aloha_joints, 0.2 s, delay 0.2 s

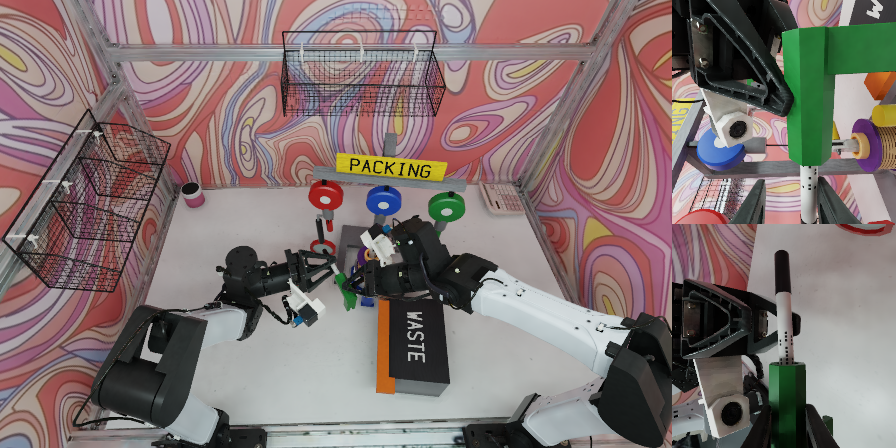R joints 42 84 63 -20 -27 45, 255 28 211, 19 79 -59, 25 -62 -75, 23. L joints -16 89 31 59 58 90, 306 68 214, 28 -96 0, 0 0 -100, 34. Camera -114 67 872, 63 -1 -78, -2 -100 0
[-0.285, 1.560, 0.533, 1.022, 1.014, 1.574, 0.35, 0.735, 1.467, 1.098, -0.350, -0.467, 0.793, 0.23]

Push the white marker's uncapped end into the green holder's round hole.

[-0.147, 1.490, 0.473, 1.000, 1.164, 1.579, 0.36, 0.733, 1.451, 1.092, -0.346, -0.456, 0.799, 0.00]
